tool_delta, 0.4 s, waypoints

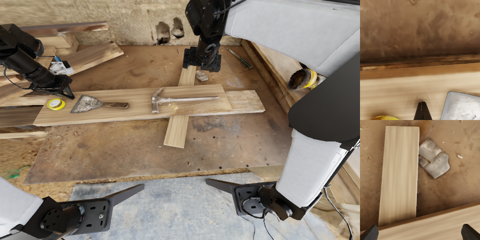R 97 310 407, 5 88 47, 99 1 -13, 95. L -454 379 290, 0 100 3, 100 0 5, 0. Camera 451, 3 90 44, 100 -4 0

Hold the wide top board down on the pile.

R499453575497503504500 L493498530500497500500
